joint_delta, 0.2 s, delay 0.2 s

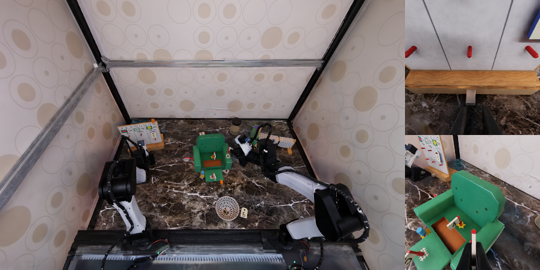R joints 18 83 43 15 -29 -13, 366 -97 169, 59 71 -38, 77 -64 -1, 3. L joints 8 107 34 44 -3 -1, 433 382 43, 86 19 -47, 21 -98 -1, 20. Camera -123 63 884, 64 -1 -77, -1 -100 1

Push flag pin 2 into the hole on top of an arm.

R499502490506499498497 L500500500500500500501
